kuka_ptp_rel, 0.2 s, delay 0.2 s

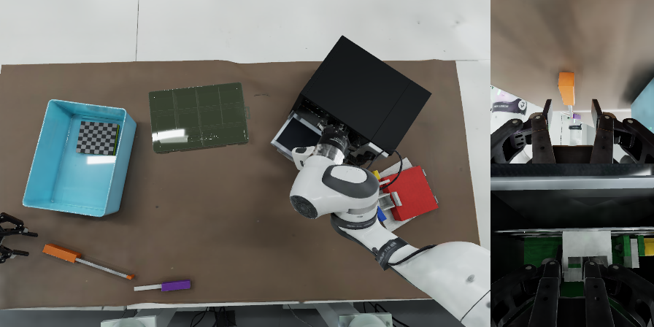R joints -16 21 40 -116 -98 123 -55, 693 -286 124, 72 -50 -47, 58 81 2, 22. L joints 22 19 19 -111 -21 84 -18, 346 637 65, -28 -67 -68, 94 -34 -5, 51. Camera 458 19 877, 14 -1 -99, -1 -100 1

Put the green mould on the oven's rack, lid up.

R: PTP_REL {A1 0.75, A2 0.12, A3 -0.22, A4 -0.44, A5 -1.47, A6 -1.87, A7 1.27}
R: GRIP(21.8)
L: GRIP(50.4)
